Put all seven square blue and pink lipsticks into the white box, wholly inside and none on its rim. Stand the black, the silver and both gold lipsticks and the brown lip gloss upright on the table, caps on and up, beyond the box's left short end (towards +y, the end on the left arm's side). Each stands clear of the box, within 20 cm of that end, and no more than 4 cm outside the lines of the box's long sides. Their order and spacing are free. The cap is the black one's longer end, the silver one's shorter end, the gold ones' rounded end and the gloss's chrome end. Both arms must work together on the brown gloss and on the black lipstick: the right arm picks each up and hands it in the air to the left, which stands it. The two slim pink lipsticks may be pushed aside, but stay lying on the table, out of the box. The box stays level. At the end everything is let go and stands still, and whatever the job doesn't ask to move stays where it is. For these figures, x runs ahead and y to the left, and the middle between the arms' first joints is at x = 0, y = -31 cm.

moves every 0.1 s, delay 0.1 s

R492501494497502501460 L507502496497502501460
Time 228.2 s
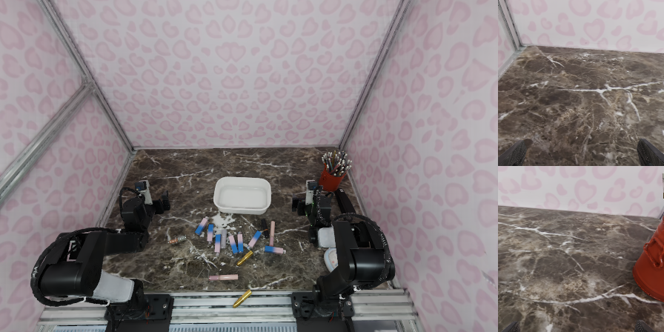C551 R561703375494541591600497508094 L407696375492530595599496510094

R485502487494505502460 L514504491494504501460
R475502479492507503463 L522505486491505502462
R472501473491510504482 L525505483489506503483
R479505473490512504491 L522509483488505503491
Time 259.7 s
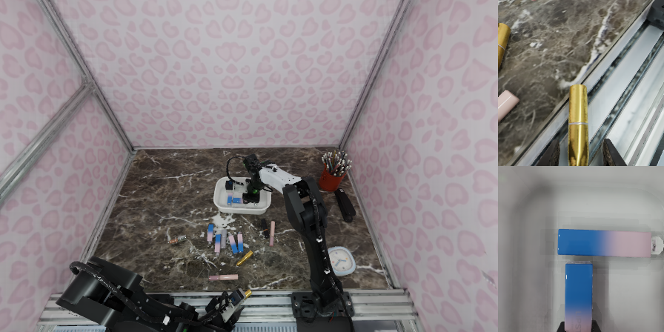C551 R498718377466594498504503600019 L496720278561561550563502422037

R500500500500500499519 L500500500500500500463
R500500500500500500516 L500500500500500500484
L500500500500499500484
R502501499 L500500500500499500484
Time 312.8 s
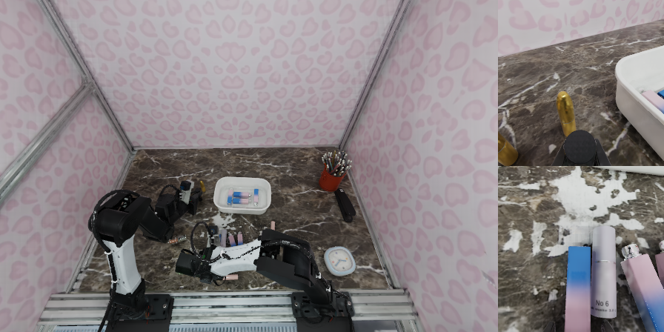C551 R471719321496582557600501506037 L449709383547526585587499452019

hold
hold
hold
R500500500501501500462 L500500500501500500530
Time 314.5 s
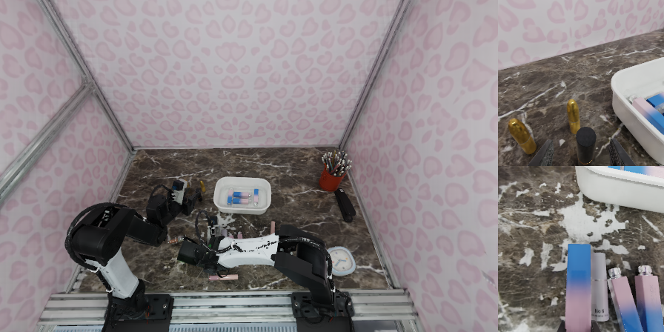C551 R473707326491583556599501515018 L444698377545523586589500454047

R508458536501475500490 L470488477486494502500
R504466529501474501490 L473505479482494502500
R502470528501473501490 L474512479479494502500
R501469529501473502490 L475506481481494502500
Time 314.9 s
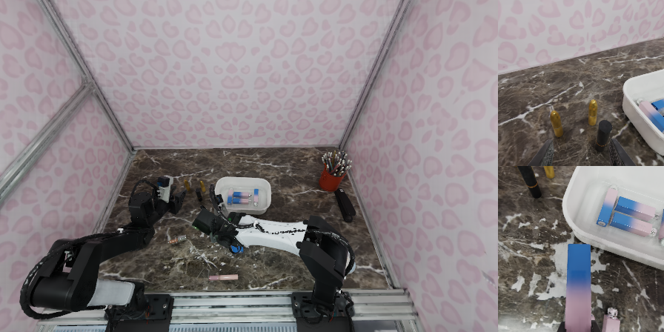C551 R479696340483584551594499533018 L433688372536531588593498463047

R500468530502475504490 L475498484484494501500
R499466533502474505490 L475495485484494501500
R496461535503473507490 L474496484484494501500
R493459532504474508490 L478498484485494501500
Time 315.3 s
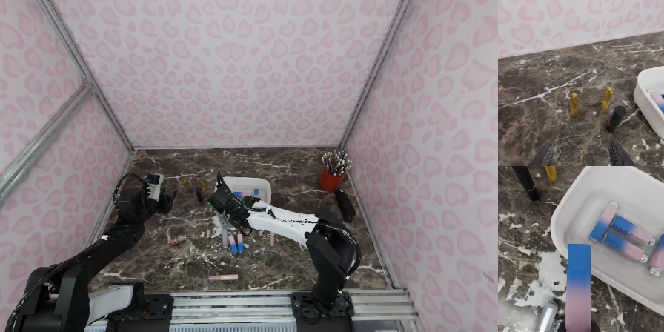C551 R484693352477587544587498549018 L424684370528541587596495472047

R494464533505473508490 L478497482484494501500
R495472532504471506490 L477496482484493501500
R494478527504474505490 L479495485486494501500
R495489529503473504490 L477494484486493501500
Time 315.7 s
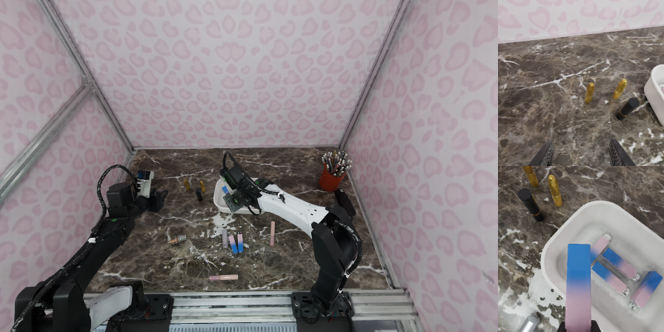C551 R488686365466585540577501564018 L417679367521550584598493480047

R496498528502470504490 L476494482485492501500
R494497520502475504490 L480496484487493501500
R494504518503474505490 L480494484487492501500
R493508515504471505490 L479494483485491501500
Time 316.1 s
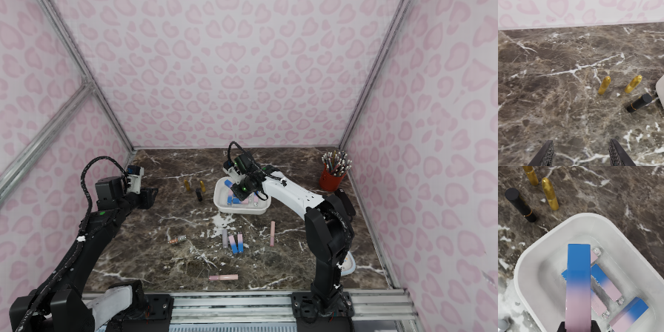C551 R491691373460586531564502577018 L411677365514559579599492488047

R489514513504467506490 L475491483484489502500
R489519513504467506490 L474491483483488502500
R488517508505467507490 L476498481481488501500
R486513504506466508490 L477501480481487500500
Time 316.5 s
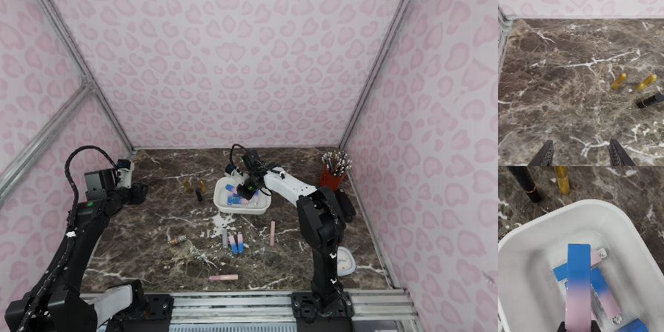C551 R493701376455587519545504589018 L404671364505566575600494498047

R485501501506473509490 L484504483484490500500
R486499500505475509490 L486503483485490500500
R487498499504476508490 L487502484486490499500
R488499500504478507490 L488500486487490499500
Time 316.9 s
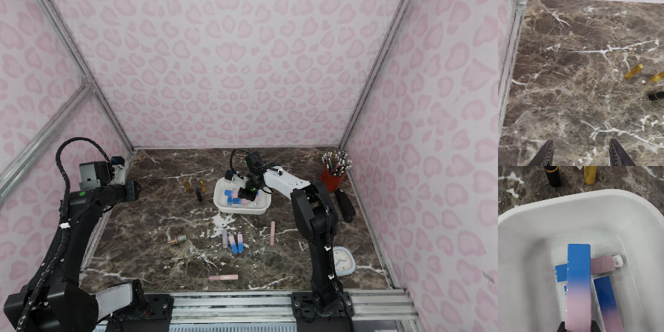C551 R492708377449586508522504598018 L398669362498576565600496508047

R490501498503482506490 L488500486488490499500
R491501496502486506490 L490502486489491499500
R491498497502489507490 L491502487489491500500
R491496499502491507490 L492502488490492500500
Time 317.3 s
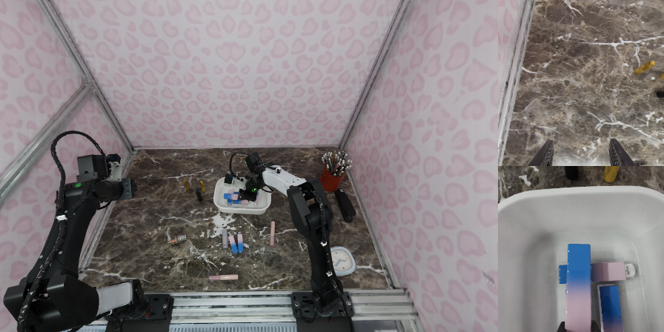C551 R492712377449586503511503599018 L396668361493580559599498515047

R491496500502493507490 L492500489491492500500
R491497500502494507490 L493500489491493499500
R491498500501495507490 L494500489492493499500
R491496500501496507490 L496501490493494499500
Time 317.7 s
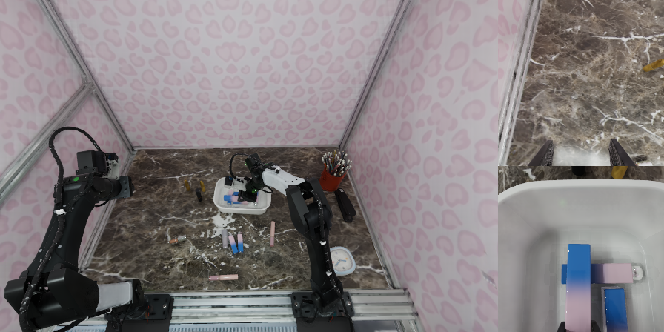C551 R492713377448586501507503600018 L393668360489584554598500520047

R492495500501496507490 L497502489495495499500
R493495500501496506490 L498502491496496499500
R493495499501496506490 L499502492497497499500
R493495499501496506490 L499501493497498499500
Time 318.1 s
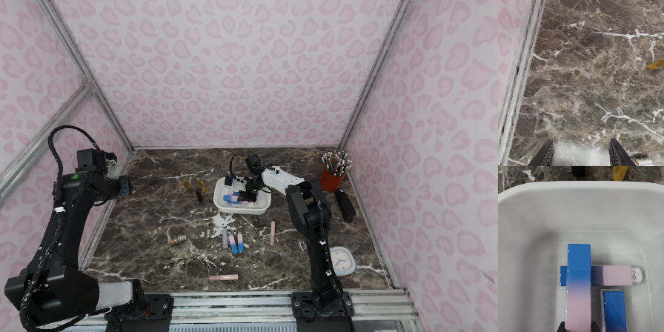C551 R491714377448585501507503600018 L393668359488585551597500522047

R493495499501496506490 L499501493497498499500
R494496499500497505490 L499501494498498499500
R496497498500498504490 L499500496
R497498498 L499500498
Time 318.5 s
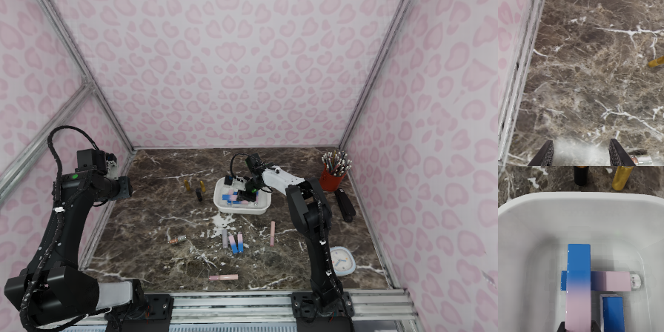C551 R490713377444583500504502600018 L393668358488586549597500524047

hold
hold
hold
hold
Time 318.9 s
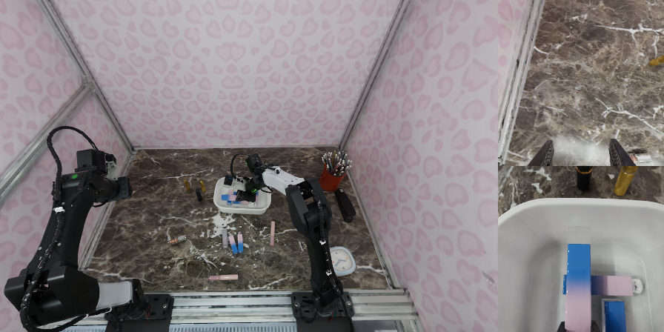C551 R489713377443582500503503600018 L393668357488587548597500525047

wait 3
R501499501500500499519
R501499501500500499519
R501499501500500499517
hold
hold
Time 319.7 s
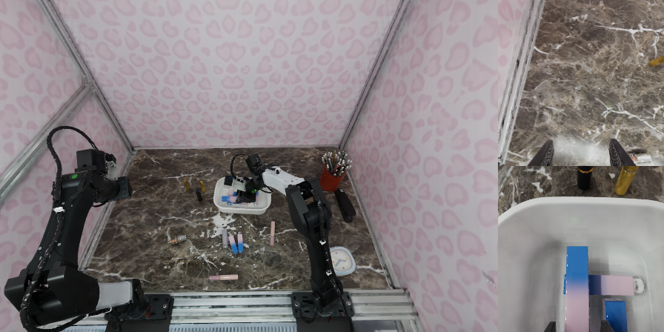C551 R489713377443582499503503600037 L393668358488587548597500525047

hold
R500488502
R500478502
R500461501
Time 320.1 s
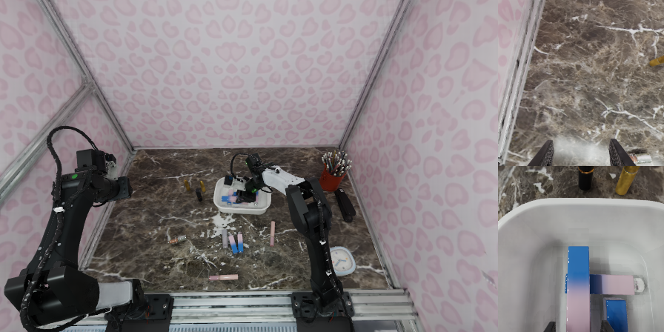C551 R489712377443582499503504600037 L393668358488587548597500525047

R501447500
R489442488501498499500
R477442477502496498500
R469460467501496497500
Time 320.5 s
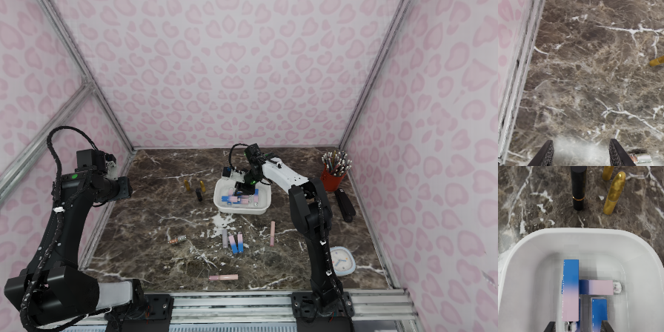C551 R487697378443582499502502600037 L393668358488587548597500525047

R463477462500496497500
R465491464499498497500
R480494479
R481496482500502498500
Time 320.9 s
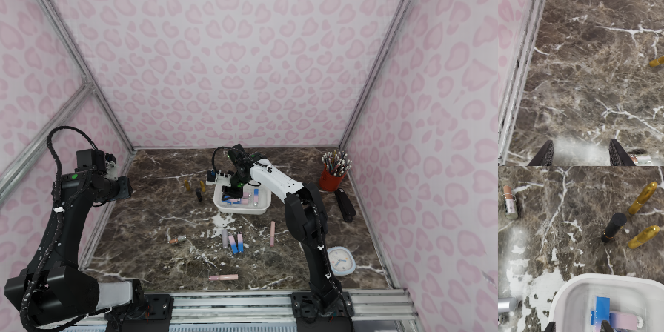C551 R475693367445583494494503600037 L392668358488587549597500525047

R477498481501502498500
R472500478502501498500
R464503473502499498500
R464506474502499499500
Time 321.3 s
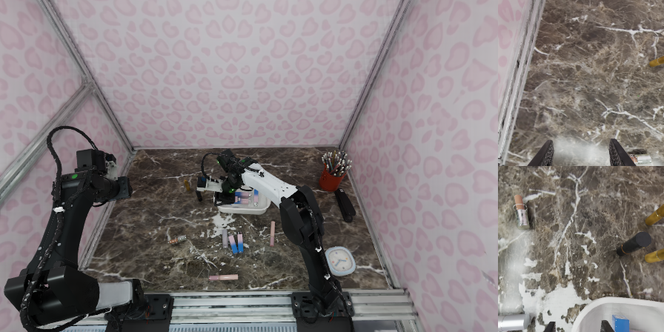C551 R466694359447585492491503600037 L392668358488586549597500525047

R469508480502500499500
R469512483502501498500
R467517482501500497500
R471516486
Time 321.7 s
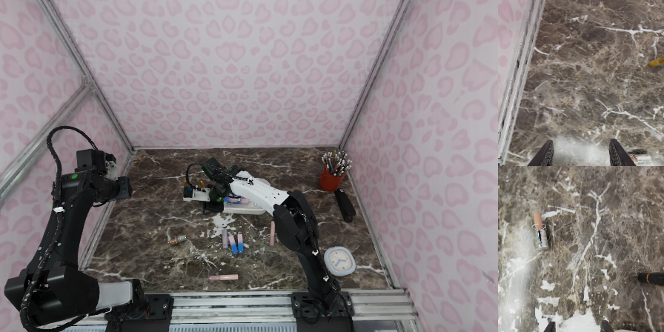C551 R457696351449586491487503599037 L392668358488586549597500525047

R468515484501500498500
R467513483502499499500
R473509489
R473511487502499499500
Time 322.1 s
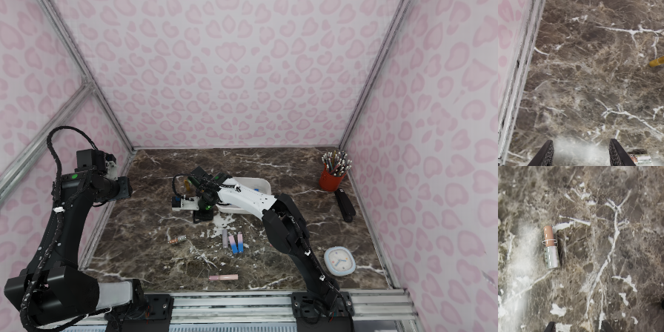C551 R449699345451586489484503599037 L392668358488586549597500525047

R472512486502499498500
R469513485502499498500
R471516480501498497500
R482514485500499496500
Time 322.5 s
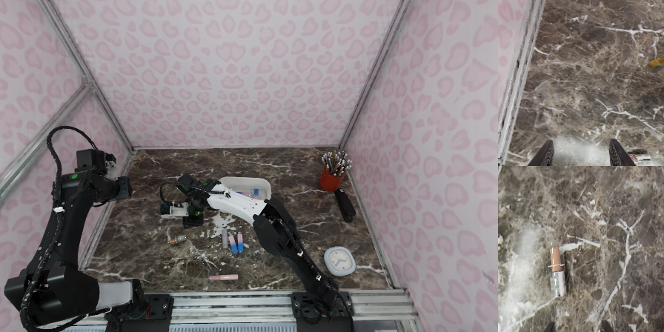C551 R439702340452587488479501598037 L392668358488586549597500525047

R485513488500499496500
R487511491500500496500
R488510492501500497500
R489512489500499496500
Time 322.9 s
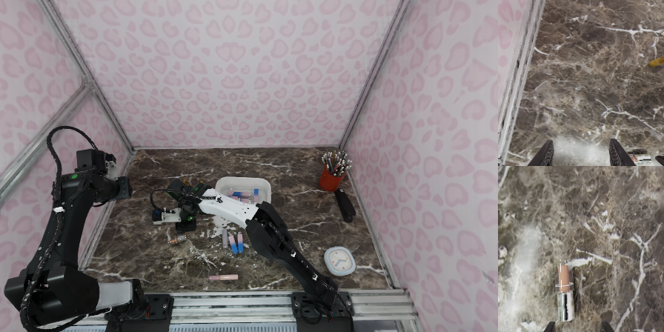C551 R435704337453587487477502597037 L392668358488586549597500525047

R491512489500499496500
R490510491500499497500
R493511492501499497500
R493510492501499497500
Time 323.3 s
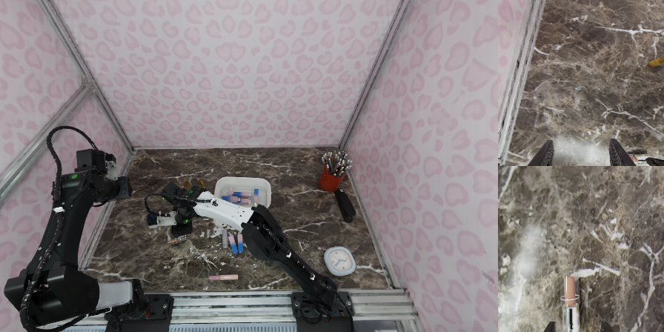C551 R432705335455588486474502597037 L392668358488586549597500525047

R493510492501499497500
R492510492501499497500
R494509494501499497500
R497509496
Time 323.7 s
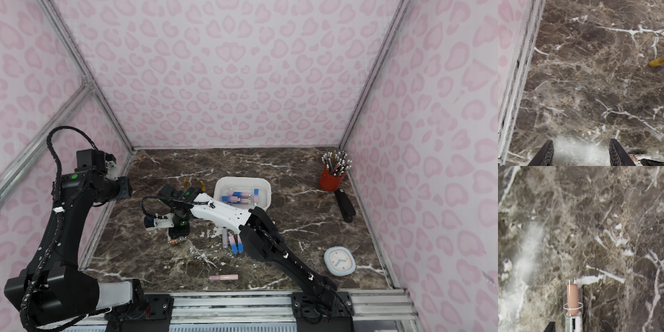C551 R430706333456588485473502596037 L392668358488586549597500525047

R499508497
R500508497
R499507498
R498507498
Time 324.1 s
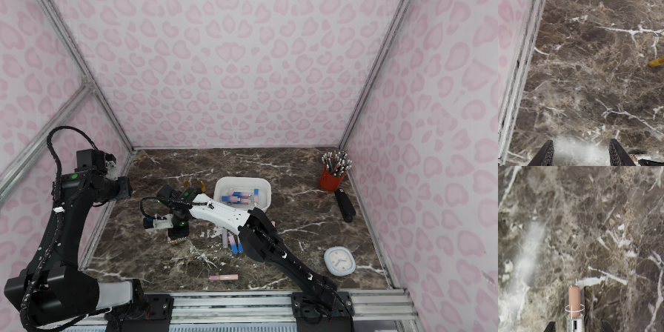C551 R429706333457589485472503596037 L392668358488586549597500525047

R499507498
R499505498
R499502499
hold
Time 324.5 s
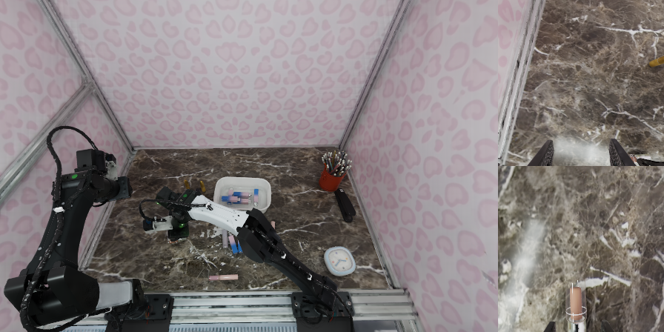C551 R429708332458590486472502596037 L392668358488586549597500525047

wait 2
R495506498501499500500
R490511496503498500500
R488516495505497500500
R489517496507496501500
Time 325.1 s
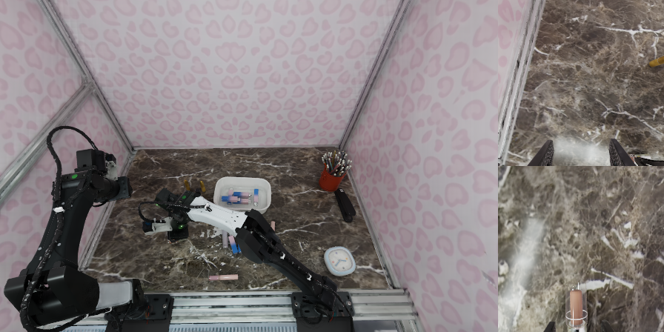C551 R428712331460591487471501596037 L392668358488586549597500525047

R491512499507496502500
R495510502506497502500
R496507504505498502500
R497506503504498502500
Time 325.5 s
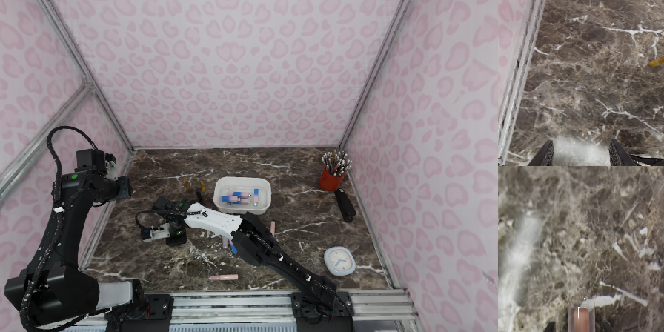C551 R426716330460591489469497595037 L392668358488586549597500525047

R497504502503498501500
R497505501503498501500
R497506500502498501500
R498507500
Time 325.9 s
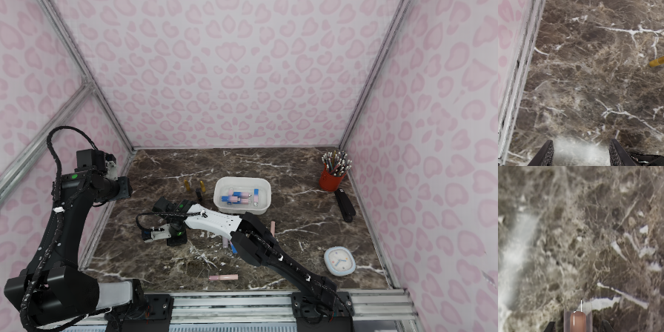C551 R426717330460591491469495595037 L392668358488586549597500525047

R500507499
R501507499
R500505499
R500504499
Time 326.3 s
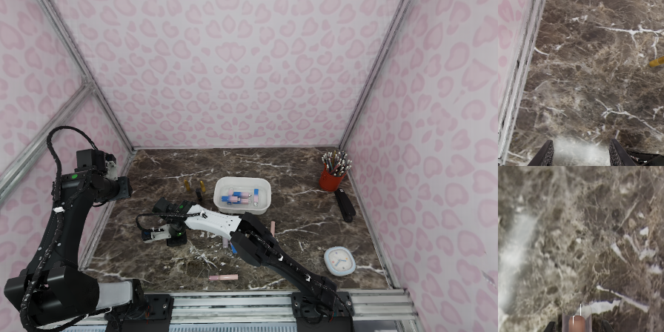C551 R426718330459591492468494595037 L392668358488586549597500525047

R500504499
R501504499
R501503499
hold
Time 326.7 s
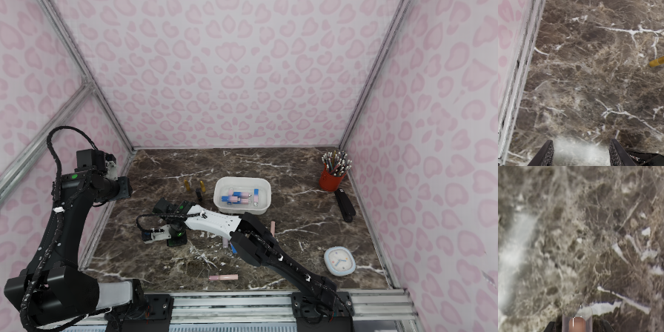C551 R426719330459591492467494594037 L392668358488586549597500525047

hold
hold
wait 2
R500500500500500500463 L500500500500500500491
R500500500500500500463 L500500500500500500491
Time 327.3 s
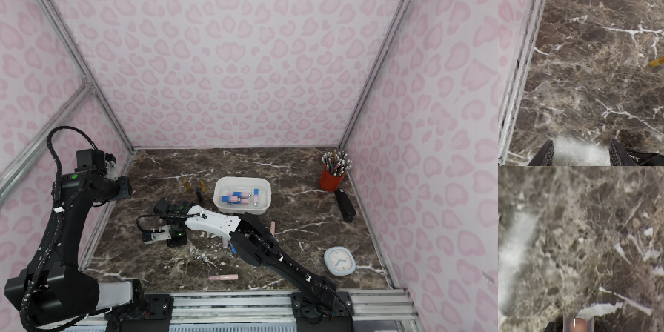C551 R426719330459591492467494594030 L392668358488586549597500525046

R500500500500500500477 L500500500499500500495
R500500500500500500478
R500500500500500500478
L500502499
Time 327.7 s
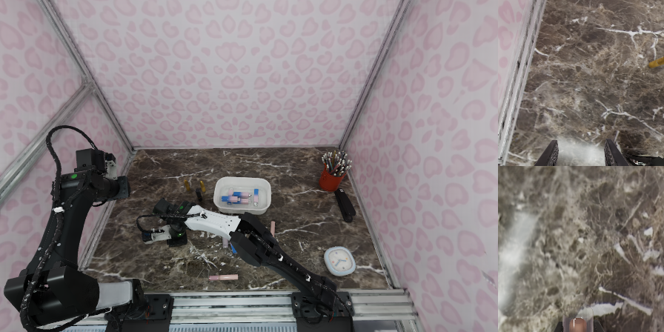C551 R426719330459591492467494594023 L392667358488586549597500525040

R501490501 L500503498
R502480501 L500503498
R508469505496505500490 L500503499
R513460509492509501490 L500502499
R520457514487514501490 L500502500
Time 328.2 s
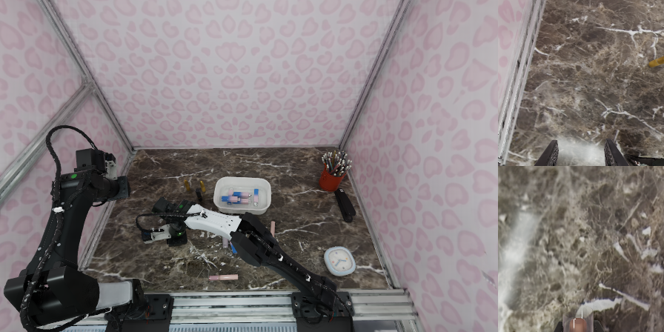C551 R426717330461591491467495594023 L392668358488586549597500525040

R525450516484519502490
R526442519482522504490 L508501499503503502500
R525435518482523506490 L516501498507506504500
R524436513481522506490 L529501495512510507500
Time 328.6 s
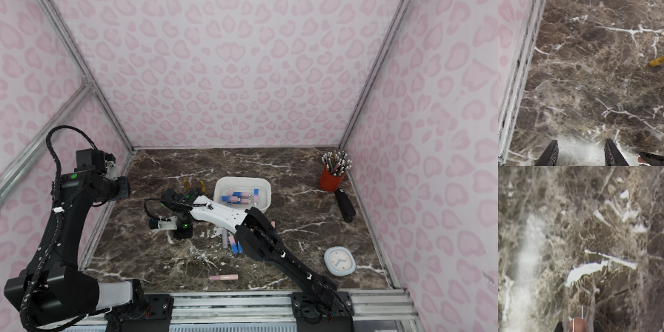C551 R434711337461591485487510599023 L393669357488586549597500524040

R525443509479522505490 L538498495516513509500
R524451506479520504490 L541495497519513510500
R524455505480519503490 L540494500519511509500
R520458503483516503490 L531494502516508507500
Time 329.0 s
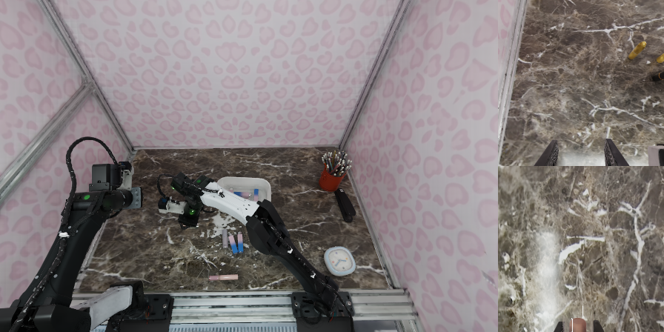C551 R440703341457588480504525597023 L406669353490579561599506509040

R519457503483516503490 L530494503516506507500
R519455503483516504490 L532495501518506507500
R516455503486514505490 L528496500516505506500
R516450506486515506490 L529494500517506506500
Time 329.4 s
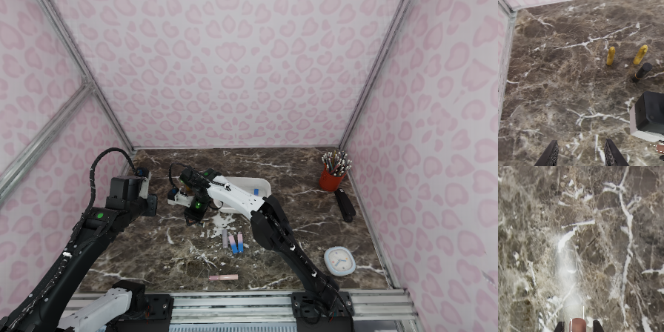C551 R446700344455585472521540589023 L421670350495568573599514494040

R517448507485517506490 L530491501519506506500
R514453504487514505490 L524494501516504505500
R515453505486515505490 L527493500517505505500
R516451505484517505490 L529491501519506505500
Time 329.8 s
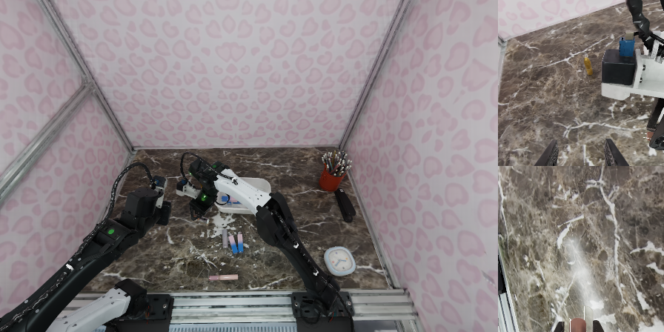C551 R450696347452582469533549581023 L430670349498559581597521487040

R518449506482519505490 L536493498521509507500
R520447508481520505490 L537491498522511507500
R519446508480521505490 L534488499524510508500
R518447506480520505490 L533486500524510507500
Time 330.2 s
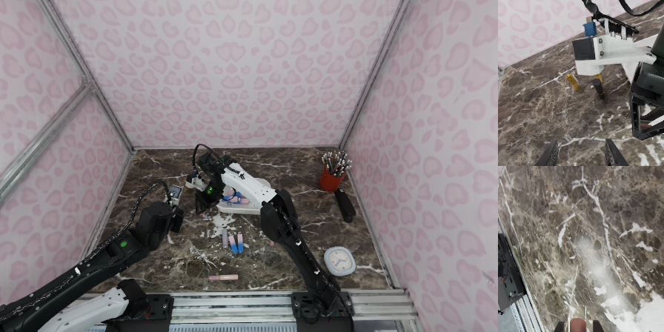C551 R455692351447577465547561564023 L443671346506546588592531477040

R517449503479520505490 L532485500525511507500
R517450502479520505490 L531484500524511506500
R516451501479520505490 L530485499524512507500
R516453501478520505490 L531484498524513507500
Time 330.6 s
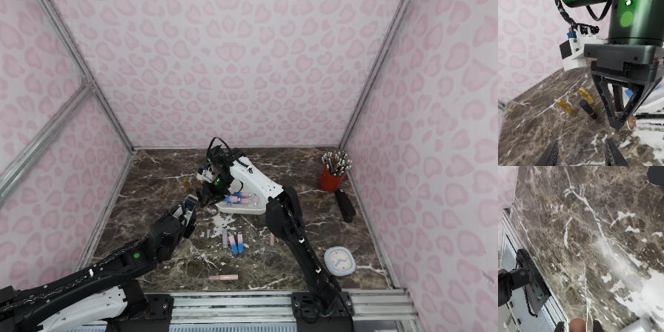C551 R460686355439570463559571538023 L455672345517528594583547471040

R515456500477519505490 L529483497524514506500
R514459500477518504490 L528482497524514505500
R510463498483513504490 L519481497519511502500
R510464497483513504490 L520480495519512502500
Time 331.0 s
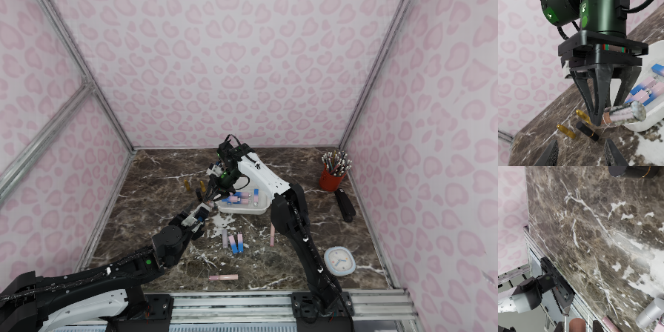C551 R464683358433564461563576516023 L461672344526515595575559470040

R510464496483513505490 L519481494518513502500
R509465496485512505490 L518487493516513502500
R508463500487512506490 L516489493515513503500
R507462502489511506490 L515487492515513502500
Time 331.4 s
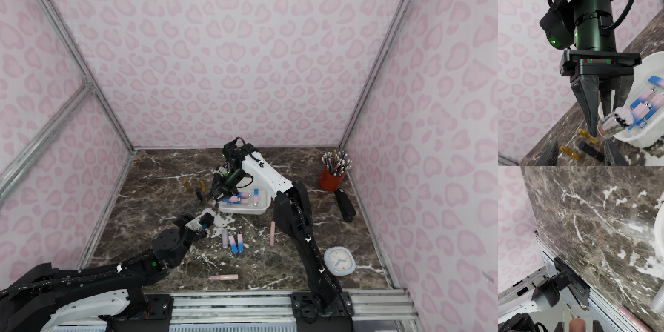C551 R466682358430559459566575496023 L466671344535505594569567471040

R506463501489510506490 L515488492515513502500
R506465500491508506490 L510489493512510501500
R507466499492508506490 L509489493512510501500
R507466499492508506490 L510489493512509501500
